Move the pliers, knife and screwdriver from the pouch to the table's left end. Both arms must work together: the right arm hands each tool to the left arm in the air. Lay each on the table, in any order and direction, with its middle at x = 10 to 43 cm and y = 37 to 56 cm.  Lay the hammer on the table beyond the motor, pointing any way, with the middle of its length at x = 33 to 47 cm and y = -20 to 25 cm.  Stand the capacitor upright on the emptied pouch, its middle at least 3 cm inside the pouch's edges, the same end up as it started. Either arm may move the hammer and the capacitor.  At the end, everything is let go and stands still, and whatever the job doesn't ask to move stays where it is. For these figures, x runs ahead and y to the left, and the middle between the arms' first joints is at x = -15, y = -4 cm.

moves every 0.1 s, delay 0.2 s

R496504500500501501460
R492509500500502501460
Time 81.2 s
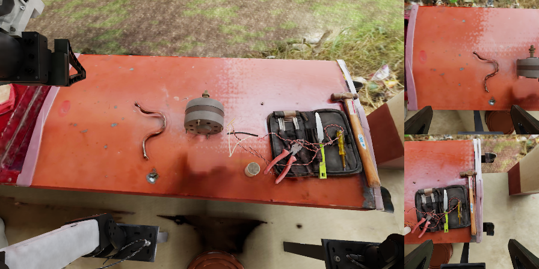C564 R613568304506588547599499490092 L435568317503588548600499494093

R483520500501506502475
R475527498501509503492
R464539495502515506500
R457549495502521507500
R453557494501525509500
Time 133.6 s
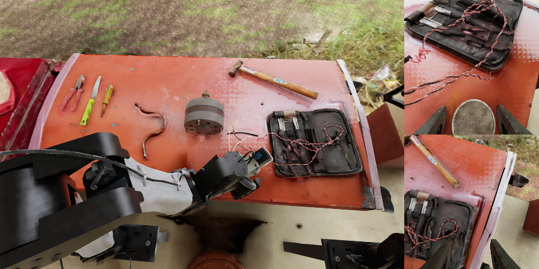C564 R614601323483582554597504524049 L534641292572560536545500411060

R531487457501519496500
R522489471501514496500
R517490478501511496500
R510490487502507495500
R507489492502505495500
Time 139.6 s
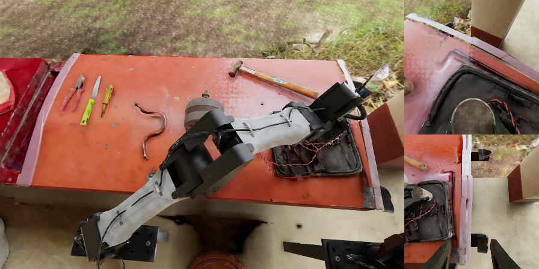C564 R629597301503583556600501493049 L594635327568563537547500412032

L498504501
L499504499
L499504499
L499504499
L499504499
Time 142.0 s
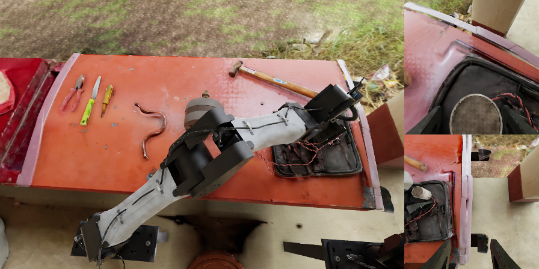C564 R629597301503583556600501493049 L592639327566566536547500412070

L484419491502500495500
L490427494503500495500
L493459496
L497481498
L498488499
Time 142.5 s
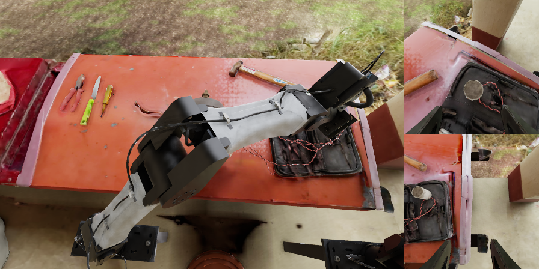C564 R629597301503583556600501493049 L585618324567565536547500412070

L499487499
L499487499
L499487499
L499487499
L499488499
L499490499
L499496499
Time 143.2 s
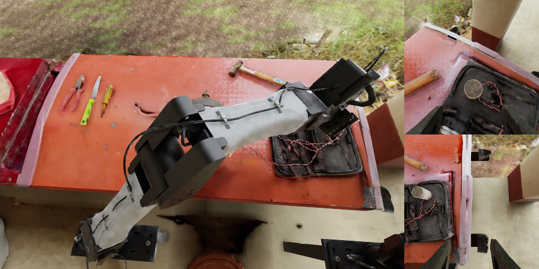C564 R629597301503583556600501493049 L585616324567565536547500412070

hold
L500506499
L500506499
L500506499
L500506500
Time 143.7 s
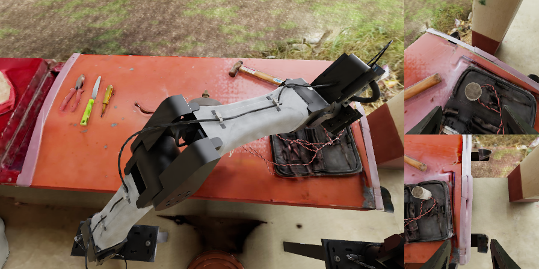C564 R629597301503583556600501493049 L585613324568563537547500412070

L499506500
L500505500
L500505499
L500505500
L499505500
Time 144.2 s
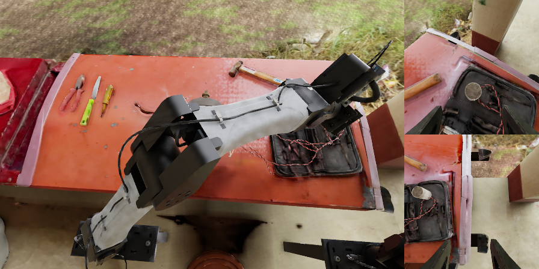C564 R629597301503583556600501493049 L585613324568563537547500412070

L499505500
L500505499
L500504500
L500504500
L500504500
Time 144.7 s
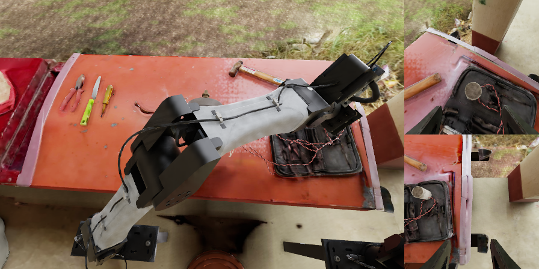C564 R629597301503583556600501493049 L585613324568564537547500412070

L500504500
L500504500
L500503500
L500503500
done
